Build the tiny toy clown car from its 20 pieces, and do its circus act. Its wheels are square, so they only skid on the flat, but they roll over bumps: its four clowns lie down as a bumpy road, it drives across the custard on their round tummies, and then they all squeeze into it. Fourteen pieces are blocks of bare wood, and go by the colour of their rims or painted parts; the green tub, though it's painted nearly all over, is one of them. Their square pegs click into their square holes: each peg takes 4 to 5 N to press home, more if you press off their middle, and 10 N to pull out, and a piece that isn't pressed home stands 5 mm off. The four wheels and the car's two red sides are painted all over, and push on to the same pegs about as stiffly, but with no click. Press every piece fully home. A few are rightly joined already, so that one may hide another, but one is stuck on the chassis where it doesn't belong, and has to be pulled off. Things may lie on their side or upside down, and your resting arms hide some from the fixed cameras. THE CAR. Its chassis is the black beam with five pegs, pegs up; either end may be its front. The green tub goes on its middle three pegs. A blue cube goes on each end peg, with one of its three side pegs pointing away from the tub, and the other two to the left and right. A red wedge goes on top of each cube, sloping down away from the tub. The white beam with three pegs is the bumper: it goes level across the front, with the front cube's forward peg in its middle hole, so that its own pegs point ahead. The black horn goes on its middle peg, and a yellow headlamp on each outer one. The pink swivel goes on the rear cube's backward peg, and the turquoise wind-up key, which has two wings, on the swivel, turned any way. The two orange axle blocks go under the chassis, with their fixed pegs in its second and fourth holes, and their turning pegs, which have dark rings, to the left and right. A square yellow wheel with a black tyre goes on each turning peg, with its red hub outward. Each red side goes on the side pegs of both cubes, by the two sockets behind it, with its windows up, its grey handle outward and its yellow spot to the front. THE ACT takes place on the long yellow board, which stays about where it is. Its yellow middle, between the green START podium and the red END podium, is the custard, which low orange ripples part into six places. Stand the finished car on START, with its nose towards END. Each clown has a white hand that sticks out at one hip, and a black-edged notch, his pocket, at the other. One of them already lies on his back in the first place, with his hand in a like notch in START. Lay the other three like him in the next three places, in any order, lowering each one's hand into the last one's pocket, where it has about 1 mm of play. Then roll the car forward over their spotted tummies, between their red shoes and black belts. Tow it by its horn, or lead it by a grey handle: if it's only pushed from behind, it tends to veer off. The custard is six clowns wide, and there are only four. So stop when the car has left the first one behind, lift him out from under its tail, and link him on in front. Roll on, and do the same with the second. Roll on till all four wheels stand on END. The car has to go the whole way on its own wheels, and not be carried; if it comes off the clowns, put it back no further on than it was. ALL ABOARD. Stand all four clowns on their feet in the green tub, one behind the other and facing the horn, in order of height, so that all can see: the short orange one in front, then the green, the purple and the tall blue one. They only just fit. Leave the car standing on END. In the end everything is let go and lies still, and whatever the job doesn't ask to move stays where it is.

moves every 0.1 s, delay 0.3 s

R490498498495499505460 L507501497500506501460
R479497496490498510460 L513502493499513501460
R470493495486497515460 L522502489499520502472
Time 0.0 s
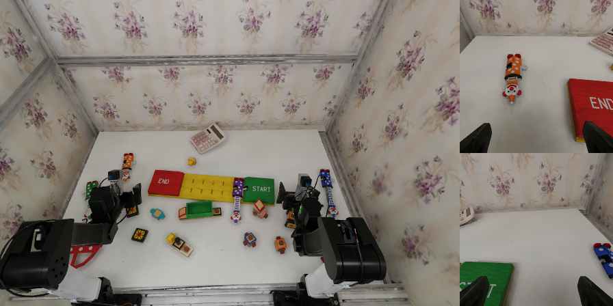C550 R562688374500519598600505499094 L407696378499538593600501501094

R467490497484498518460 L526500488499525502491
R469498495479499519460 L531498487500528503500
R469506492475500520474 L533499486500529503500
R469508489474500520491 L534501485500530503500
R468506488474500520500 L534501484499530503500
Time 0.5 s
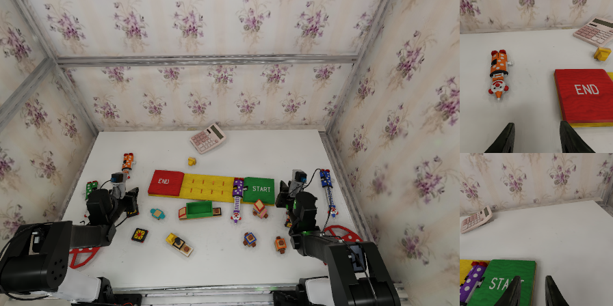C550 R552684373491528596598518504018 L412698375513540591599501485047

R467502488475500520500 L534501483500531503500
R466498488477499521500 L534498485500531502500
R464495487477499521500 L534495487502531502500
R463496487477499521500 L535493487502531502500
R460498487475501519500 L535496485501531502500
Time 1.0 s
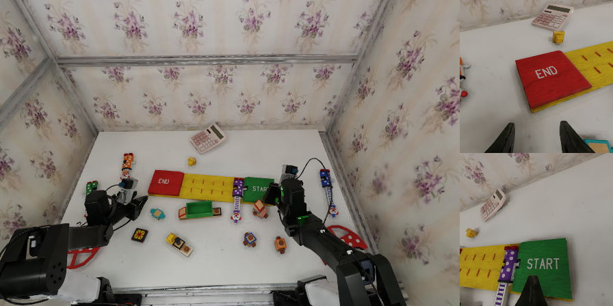C550 R537684370478552583591542498000 L424701368544544578587502450047

R459501487474502518500 L534499483500531501500
R459504486473503516500 L534501482499532501500
R461504486473505514500 L534503480498532500500
R462506486472507512500 L534502479498532500500
R462506486472508511500 L534501477498531499500
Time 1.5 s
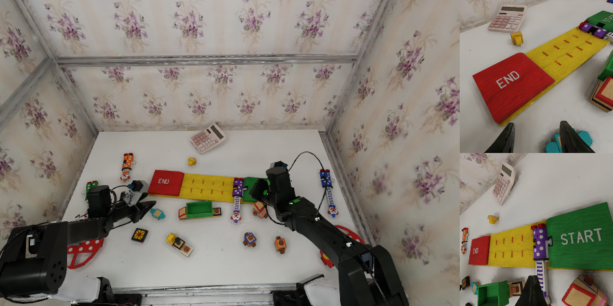C550 R522683367464567565580558484000 L434700364565546560566505425047

R463507486471509509500 L534501476498530499500
R465508485471509508500 L533501476497530499500
R465509485471509506500 L529501478497527498500
R466510484471509505500 L525500479497524498500
R465510484471509505500 L521499480497519497500
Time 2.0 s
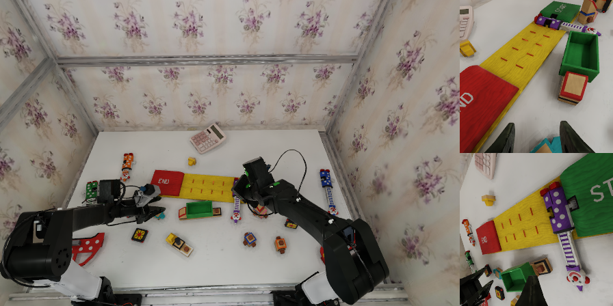C550 R507686365459579546571559462000 L444702359579549536539505408047

R465510483470509505500 L519498483497516497500
R465510482470509505500 L517498488498512496500
R466509482471509505500 L516499492498508496500
R477506484478507503500 L513497494498506496500
R479505485481506503500 L509495496499504496500
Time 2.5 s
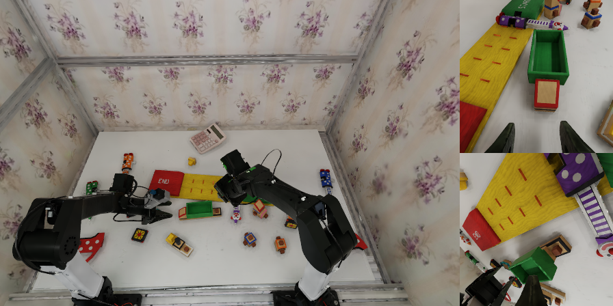C550 R493691362457588521563546438000 L452704354584552515516503401047

R481504487483505502500 L506494498499503495500
R481503490485505502500 L505494499499502495500
R483505490488503502500 L505494499499502496500
R487505490490503501500 L505494499499502496500
R488504492492502501500 L505494498499502496500
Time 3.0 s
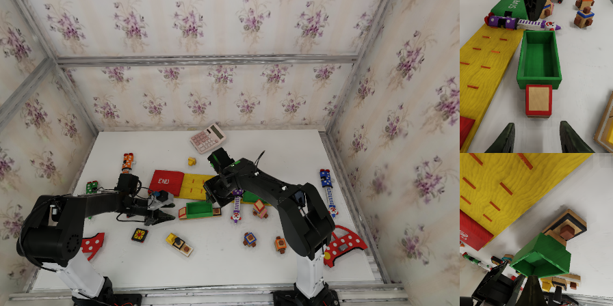C550 R483695359454589504557533424000 L454705352585552511512503401047

R489503495494501501500 L505494499499502496500
R491501496496501500500 L505494499499502496500
R492502497497501500500 L505494498499502496500
R491502497 L505494498499502496500
R490504498 L505494499499502496500
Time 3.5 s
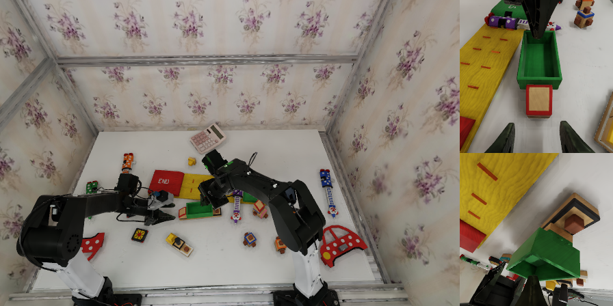C550 R478698357453588497554527420000 L454705352585552511512503401047

R491503500 L505494498499502496500
R494501501 L505494498499502496500
R495498501 L505494498499502496500
R496497501 L505494498499502496500
R496497501 L505494498499502496500
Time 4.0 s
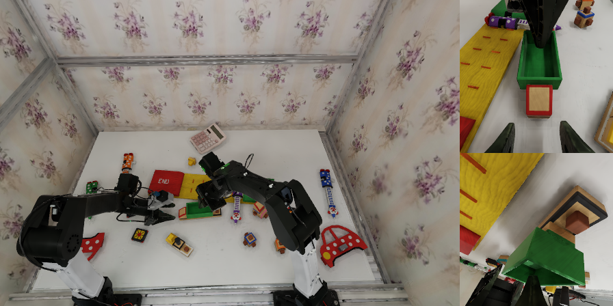C550 R477700356453588496554525420000 L454705352585552511512503401047

R496497501 L504495499499502496500
R496497501 L503496499499502497500
R496497501 L502497500
R496497501 L501498499
R497498500
